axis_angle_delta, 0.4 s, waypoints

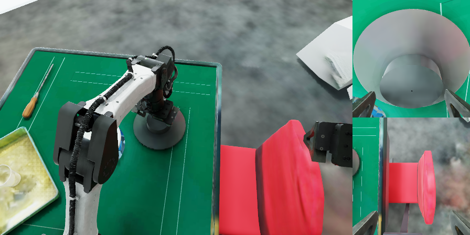R 283 -273 320, 49 0 -87, 2 -100 2, 94. L 418 123 55, -3 0 -100, -25 -97 1, 94. Camera 93 10 698, 47 6 -88, 14 -99 0

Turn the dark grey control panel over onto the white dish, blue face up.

left position: 0.6 0.1 -2.7; rotation: 0.04 -0.73 -0.68 0.7; gripper: 1.4
